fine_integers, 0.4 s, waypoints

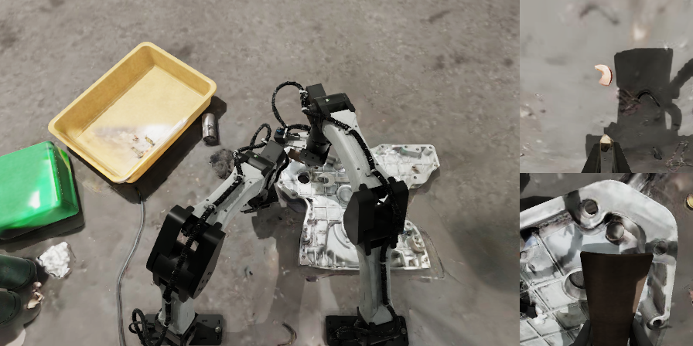R 436 -105 81, -5 4 -100, 94 -33 -6, 28. L 316 47 37, -4 1 -100, 28 -96 -2, 10. Camera 63 36 885, 38 0 -92, 1 -100 0
43648,-10457,8057,-25073,-17834,256,2787,31572,4749,3741,-30982,-4455,588,976

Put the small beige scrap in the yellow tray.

43478,-10593,9240,-25053,-17825,155,0,31766,5001,6270,-31085,-4476,190,0
